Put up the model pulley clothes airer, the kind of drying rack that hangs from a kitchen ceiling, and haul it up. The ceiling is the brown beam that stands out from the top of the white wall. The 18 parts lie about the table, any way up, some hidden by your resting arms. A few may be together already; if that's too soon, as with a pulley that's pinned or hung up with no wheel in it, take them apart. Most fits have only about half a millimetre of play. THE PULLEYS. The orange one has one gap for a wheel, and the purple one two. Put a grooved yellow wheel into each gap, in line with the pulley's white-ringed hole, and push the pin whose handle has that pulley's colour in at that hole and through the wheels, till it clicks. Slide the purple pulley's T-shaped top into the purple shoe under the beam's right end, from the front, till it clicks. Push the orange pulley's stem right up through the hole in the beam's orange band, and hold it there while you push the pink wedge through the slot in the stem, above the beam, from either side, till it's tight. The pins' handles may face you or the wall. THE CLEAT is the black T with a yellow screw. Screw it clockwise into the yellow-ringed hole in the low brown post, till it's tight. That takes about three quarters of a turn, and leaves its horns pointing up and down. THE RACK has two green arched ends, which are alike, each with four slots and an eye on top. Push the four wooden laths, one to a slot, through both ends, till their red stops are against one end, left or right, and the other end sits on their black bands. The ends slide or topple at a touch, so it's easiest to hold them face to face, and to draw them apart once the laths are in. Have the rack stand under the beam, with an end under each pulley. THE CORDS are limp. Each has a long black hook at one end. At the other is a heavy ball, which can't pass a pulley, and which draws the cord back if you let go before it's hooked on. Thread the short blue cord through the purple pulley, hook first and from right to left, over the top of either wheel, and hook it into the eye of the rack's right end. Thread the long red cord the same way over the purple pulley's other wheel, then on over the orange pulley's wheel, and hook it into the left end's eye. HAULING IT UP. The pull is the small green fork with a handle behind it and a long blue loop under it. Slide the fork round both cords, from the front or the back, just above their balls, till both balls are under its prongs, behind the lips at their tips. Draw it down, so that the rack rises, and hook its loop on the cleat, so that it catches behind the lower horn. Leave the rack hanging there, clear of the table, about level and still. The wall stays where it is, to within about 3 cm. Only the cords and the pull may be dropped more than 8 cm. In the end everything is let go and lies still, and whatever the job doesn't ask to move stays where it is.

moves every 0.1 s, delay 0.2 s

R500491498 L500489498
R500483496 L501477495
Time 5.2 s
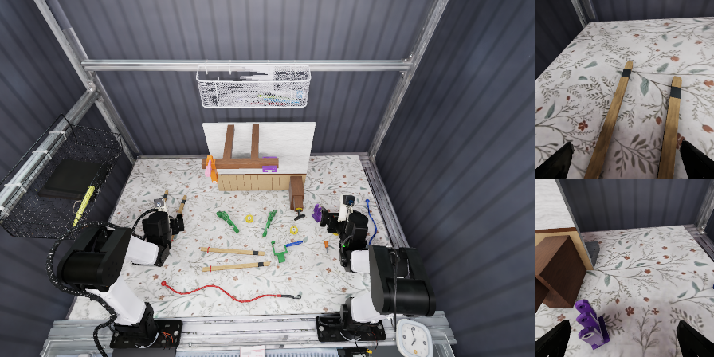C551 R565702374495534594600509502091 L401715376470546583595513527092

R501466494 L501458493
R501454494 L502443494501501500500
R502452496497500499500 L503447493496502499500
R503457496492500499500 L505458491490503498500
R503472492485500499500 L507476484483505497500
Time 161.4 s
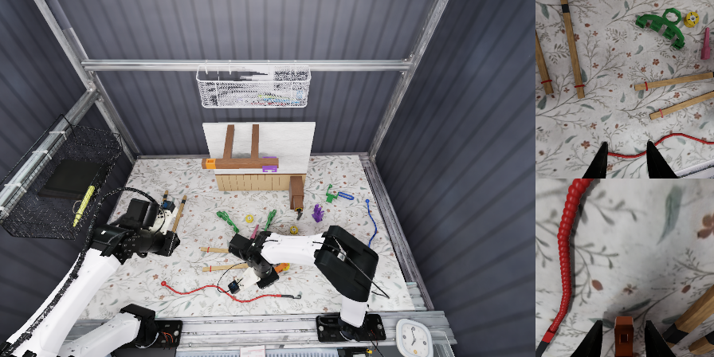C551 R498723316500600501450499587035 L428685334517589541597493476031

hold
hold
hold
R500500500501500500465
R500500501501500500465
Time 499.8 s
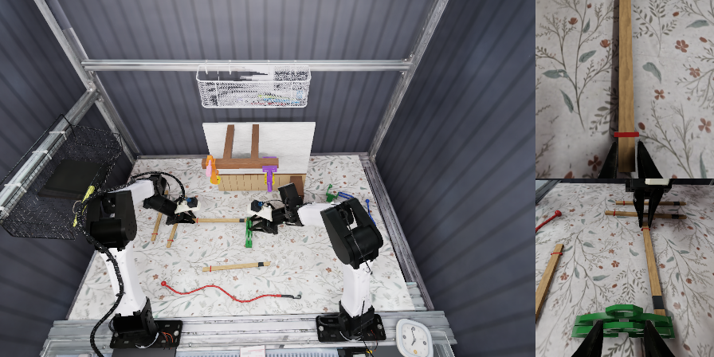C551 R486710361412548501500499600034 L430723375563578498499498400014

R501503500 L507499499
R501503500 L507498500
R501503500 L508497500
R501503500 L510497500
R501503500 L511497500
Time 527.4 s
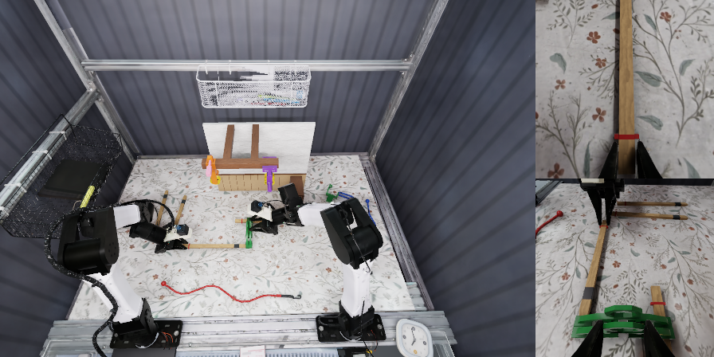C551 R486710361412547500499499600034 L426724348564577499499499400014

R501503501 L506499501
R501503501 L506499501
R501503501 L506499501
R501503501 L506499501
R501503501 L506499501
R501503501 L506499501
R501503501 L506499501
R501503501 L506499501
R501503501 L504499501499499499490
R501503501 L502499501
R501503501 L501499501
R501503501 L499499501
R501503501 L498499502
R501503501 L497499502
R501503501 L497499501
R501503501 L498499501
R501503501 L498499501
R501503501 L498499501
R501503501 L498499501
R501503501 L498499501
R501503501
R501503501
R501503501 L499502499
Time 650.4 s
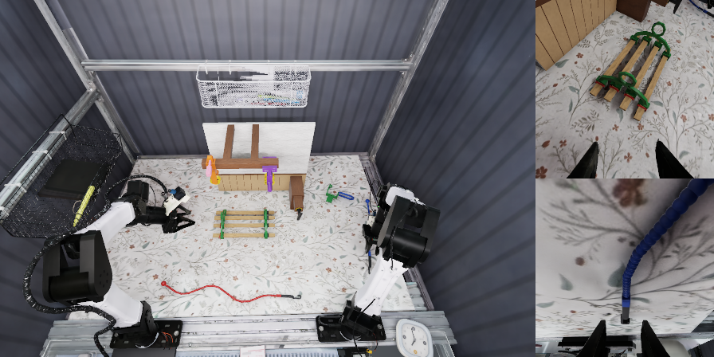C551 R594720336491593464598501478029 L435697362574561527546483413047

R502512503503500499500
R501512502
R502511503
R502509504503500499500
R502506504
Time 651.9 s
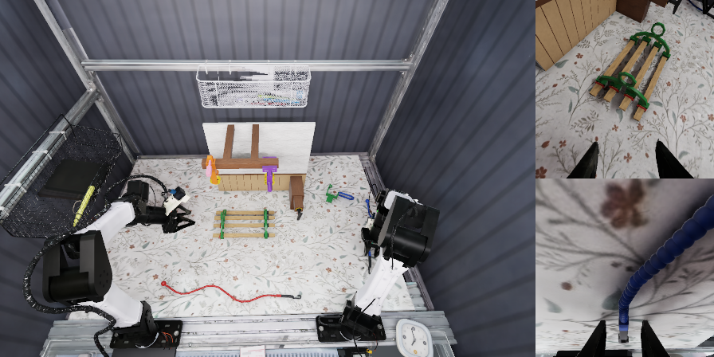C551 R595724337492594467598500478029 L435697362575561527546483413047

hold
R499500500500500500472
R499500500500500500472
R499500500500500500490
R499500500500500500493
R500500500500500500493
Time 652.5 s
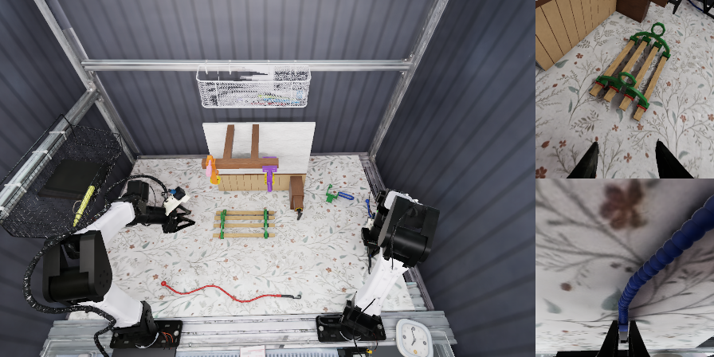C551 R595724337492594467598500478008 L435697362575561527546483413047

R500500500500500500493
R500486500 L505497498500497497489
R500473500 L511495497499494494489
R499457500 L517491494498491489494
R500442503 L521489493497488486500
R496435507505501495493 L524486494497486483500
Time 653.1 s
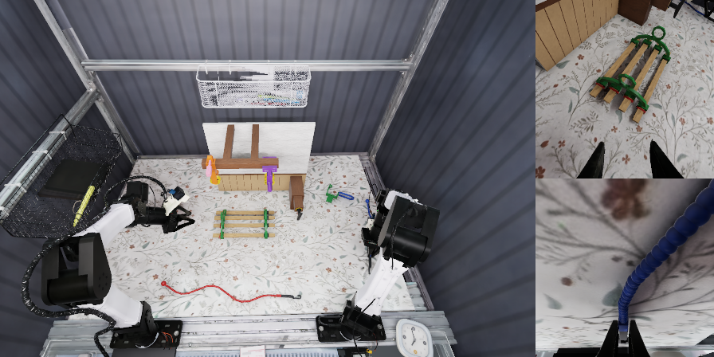C551 R594723336492593465598501478008 L436696362575559529548481414036

R491434509508502492493 L525484497497484482500
R481442513514505487493 L524482500497483481500
R475449520520508484493 L523480502497483480500
R472458526528512483493 L523479503498482480500
R471466529533515484493 L522478503498481480500
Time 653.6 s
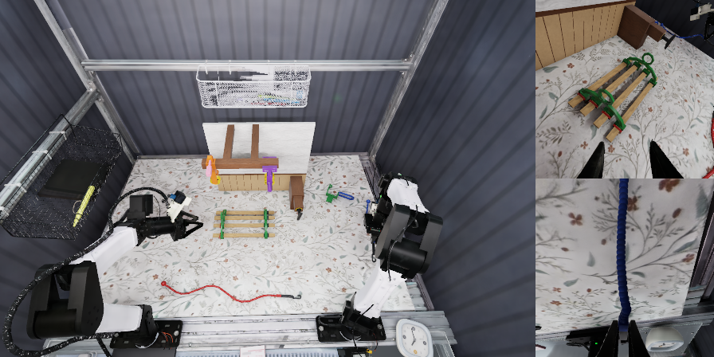C551 R590702342501598478597494478008 L446692356580545540557464426036

R471473532537517488493 L523476504498478479500
R470473538540518491493 L522473506498475478500
R469470540544519496493 L522470507498472476500
R467466540546519500493 L521467508499469473500
R466461539547519506493 L519465509499467472500
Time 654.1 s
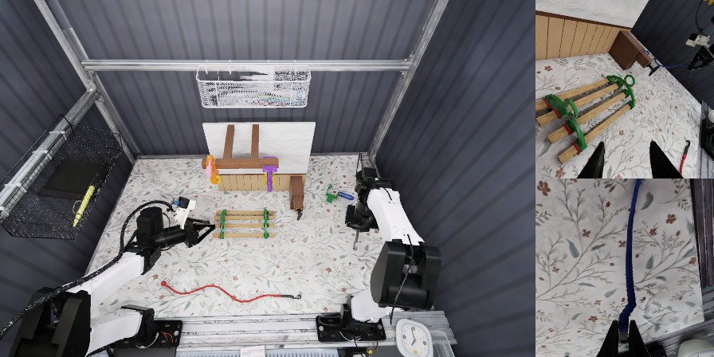C551 R575694348515598513593491463008 L458688350581531550558445440036

R464456538547518510493 L515464509499466471500
R463452534547517516493 L511462510499465471500
R462449530546515520493 L507462510499465471500
R462445525545514524493 L505464509499465470500
R462441522544513527493 L503467509498465470500
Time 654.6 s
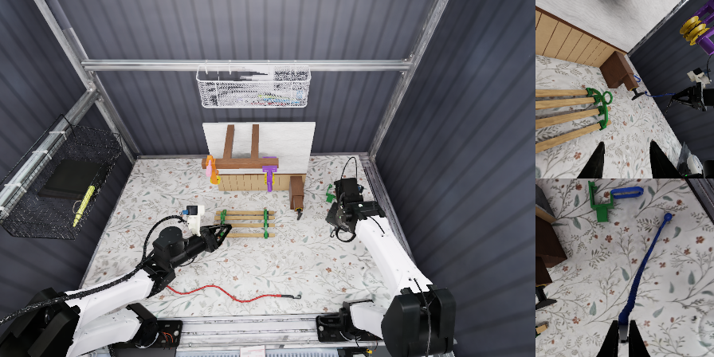C551 R559687354511585552586518452008 L473681346572517567555427460036

R462439516542512531493 L504468508498465470500
R463436512541510535493 L505463507498465468500
R466434507539509538493 L507458506498463465500
R468433503537507540493 L508459504497462463500
R470431498534505542493 L509461505495461462500
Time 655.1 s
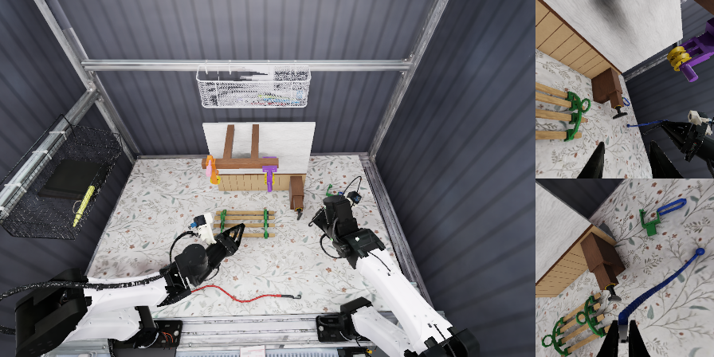C551 R544678353494561579570559460008 L484675343554507584544413479036

R472431494533503544493 L509464506493460462500
R476431490530502546493 L504459515494461463500
R479431486528500547493 L502460521494464467500
R483432484525499547493 L493466537495473479500
R487433481523498547493 L488474549496482489500
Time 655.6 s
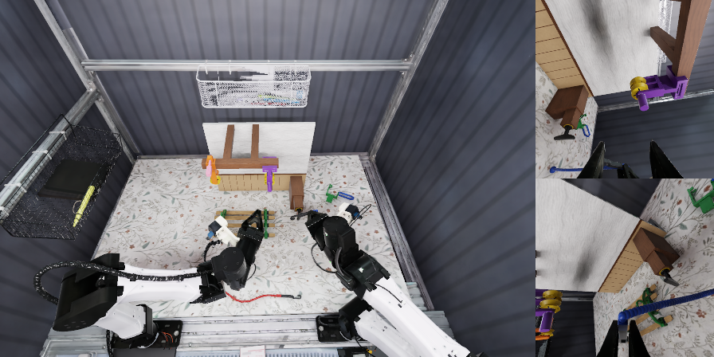C551 R534669348476535590542588477008 L495658345524497597511401494036

R492439500519499537493 L484490553497488497500
R497445519516501527493 L489501550497493501500
R498449535514502519493 L500511536497498502500
R494450538514500514493 L504512527
R490441536517497514493 L504509515
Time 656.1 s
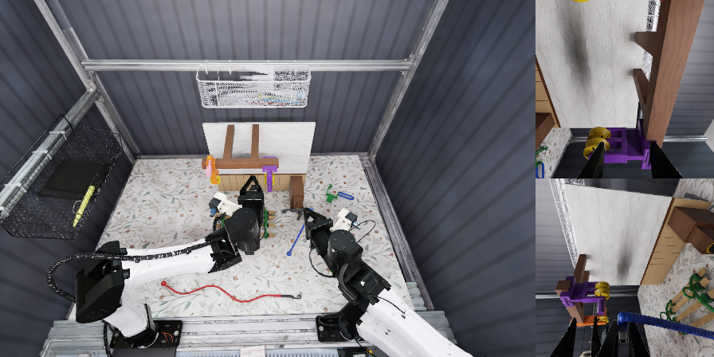C551 R530663350469517594511598486008 L492646365504498600498400498036

R490431536520496514493 L502506507
R492431536521497514493 L500505502
R494433537521497513493 L499504502500497498500
R494436532520497512493 L498504502500497498500
R495437527520497511493 L498504502500497498500
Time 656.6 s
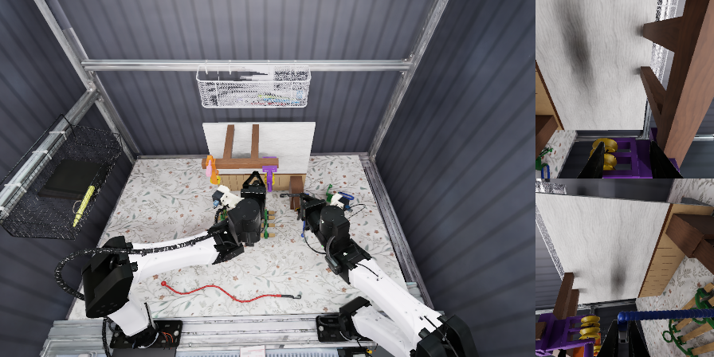C551 R528665366469520593508598482008 L494647369507499600500400499036

R495436515520497510493 L498503501500497498500
R496437508520497510493 L497501501501497499500
R497440503519498509493 L497499500501497499500
R498442502519499509493 L497497500
R498444502518499508493 L498497500
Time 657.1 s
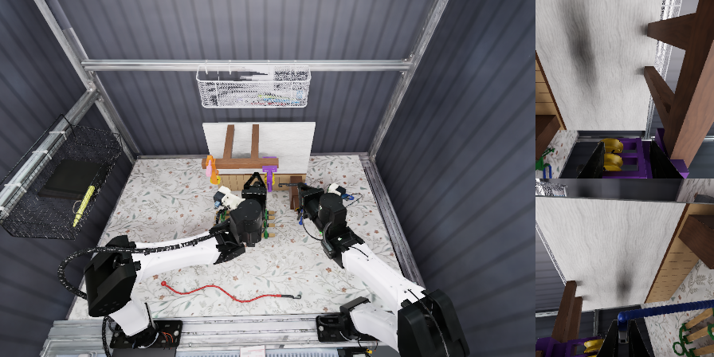C551 R527663372467517593506599484008 L494649369506500600499400500036

R498444502518499508493 L500498500
R499449501516500507493
R500460500513500506493
R501474498509500504493
R501483498507500503493
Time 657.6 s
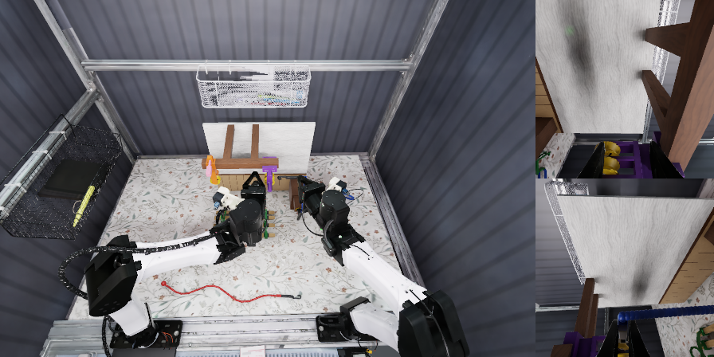C551 R527654373466508594502600493008 L493648369504499600498400499036

R501490499504500502493
R500496499
R500501500
R500502500
R500503500
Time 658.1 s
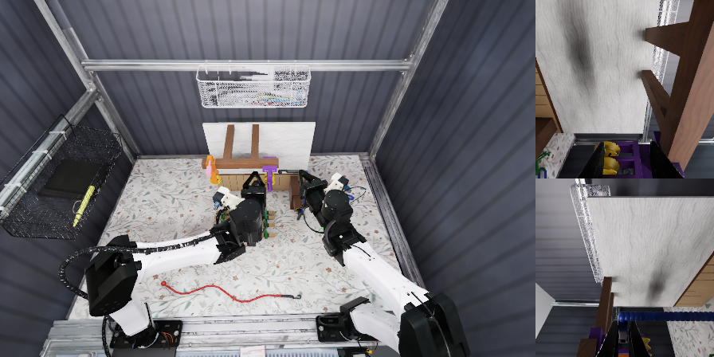C551 R527648373466499594499600500008 L493648369504499600498400499036

R500503500
R500503500
R500503500
R500503500
R500502500
R500503500
R500502500
R500502500
R500502500
R500502500
R500502500
R500502500
R500502500
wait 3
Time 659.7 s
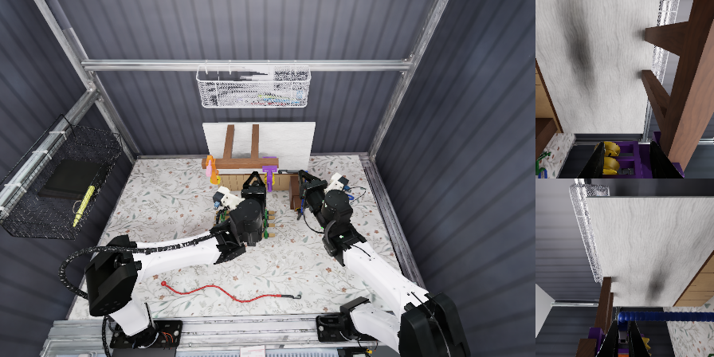C551 R527649373466500594499600500008 L493648369504499600499400499036

hold
R497500499500501500493
R495500499500502499493
R493500499500503499493
R494500499500504499493
R495499501500504499493
R497499502500504499493
R497499503501503499493
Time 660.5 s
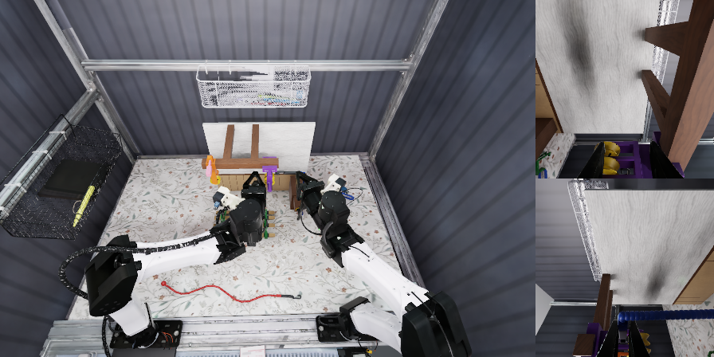C551 R524649372467500594499600499008 L493648369504499600499400499036

R496499503
R496499504
R497499504
R496498504
R495497503
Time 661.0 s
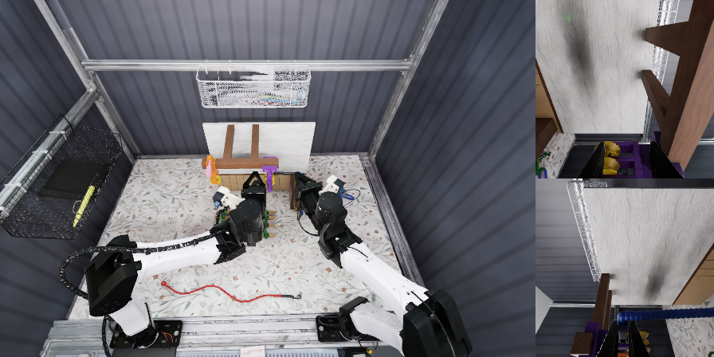C551 R523649371468501595499600499008 L493648369504499600499400499036

R492496503
R491495503
R491494504
R490494504
R489495503
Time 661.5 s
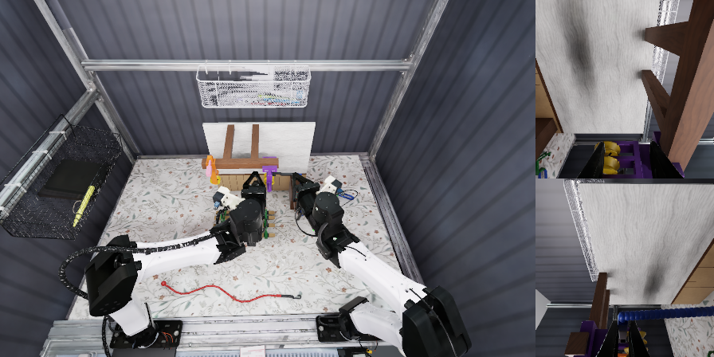C551 R522650372468502595500600498008 L493648369504499600499400499036

R488497503
R489499503
R489499503
R489499503
R490499503
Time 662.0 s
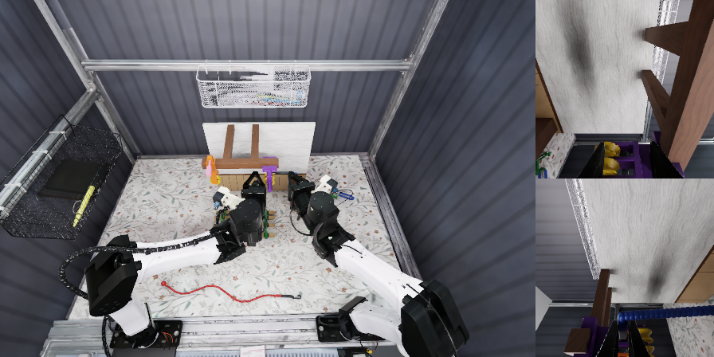C551 R518649372468501595499600499008 L493648369504499600499400499036

R489499504
R489499503
R490498503
R490496503
R489495503
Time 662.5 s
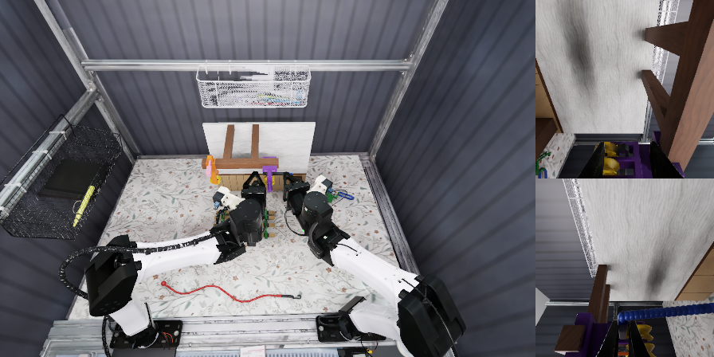C551 R515650372468502595500600498008 L493648369504499600499400499036

R489496503
R489497503
R488497502
R488497502
R488497502
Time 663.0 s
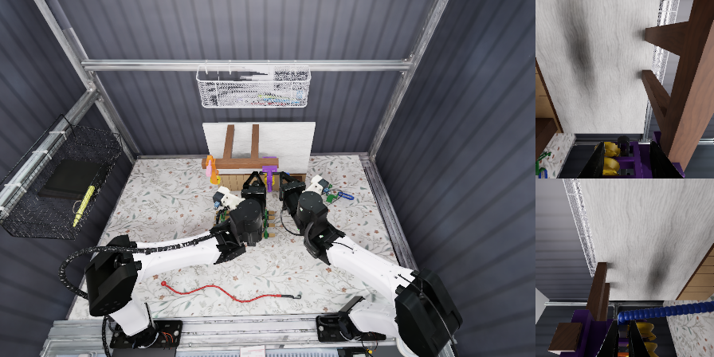C551 R511650372468501595500600499008 L493648369504499600499400499036

R489497502
R489497502501501500493
R491497502
R494497502
R495498502
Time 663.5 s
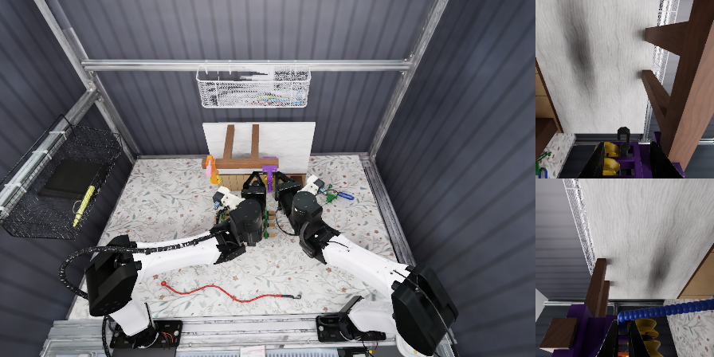C551 R509649372469501595500600499008 L493648369504499600499400499036

R495498502
R495498502
R495498502
R497498502
hold
hold
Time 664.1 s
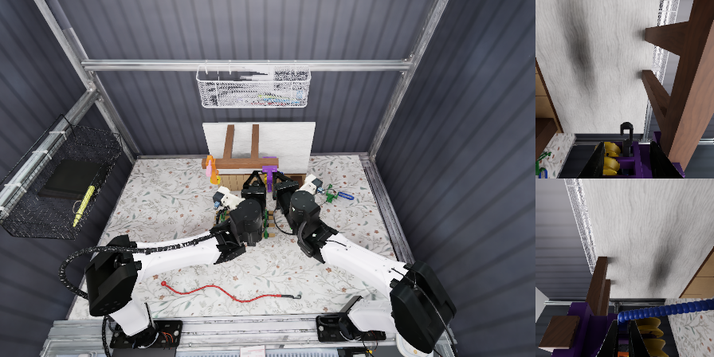C551 R507649372469500595499600499008 L493648369504499600499400499036

hold
hold
hold
L500499506500504500500
L500498512500507500500
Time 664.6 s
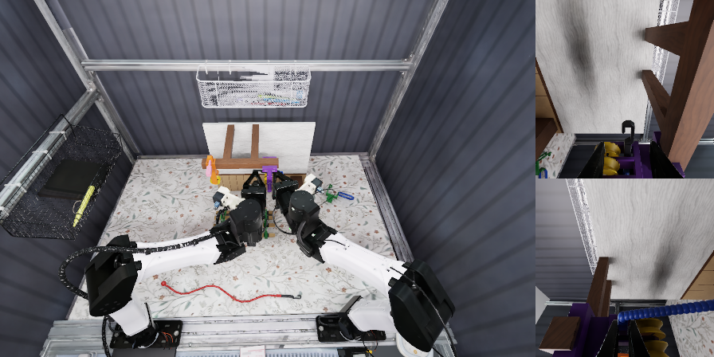C551 R507648373469500595499600500008 L493648369504499600499400499036

L501498514500508500500
L501497513500507500500
L504497509501505499500
L505496508501504499500
L504495506501503499500
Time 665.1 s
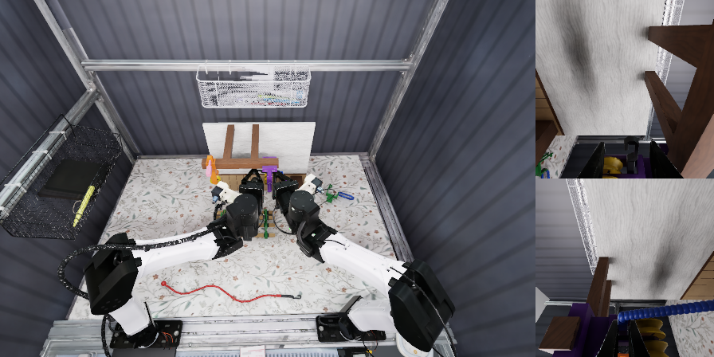C551 R507648373469500595500600500008 L492649374508500600500400500036

L503496508
L502497508
L502497507
L502498506
L502498505
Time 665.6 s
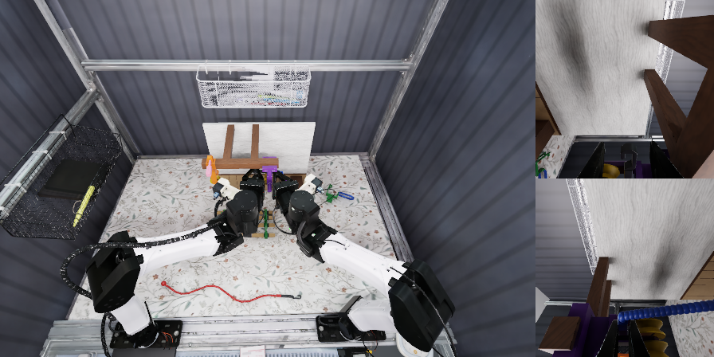C551 R507648373469500595500600500008 L493648376510499599499400499036

L502497504
L501498503
L501498502
L501498502
L501498502501501499464
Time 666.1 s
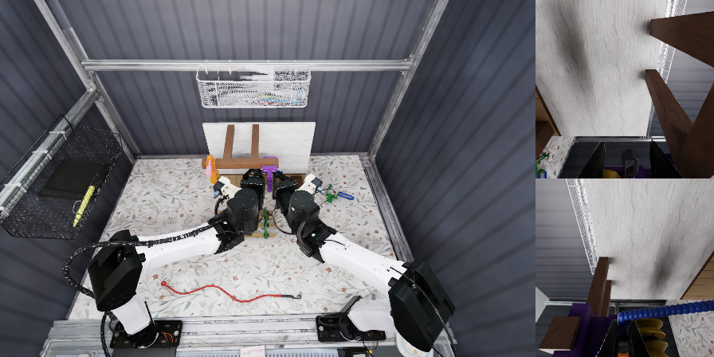C551 R507648373469500595500600500008 L493648377511499599500400500036

L501498502501501499464
L501498501501501499487
L500499501500500499488
L500498501500500499488
L500499500500500499488
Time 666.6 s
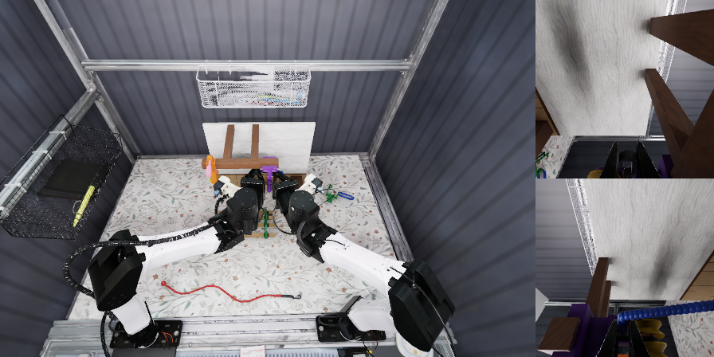C551 R508649373470500595500600500008 L494648378511499599499400499013

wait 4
R499500499500499500519
R499500499500500500519
R499500499500500500515
R499508499
R499508499
R499508500
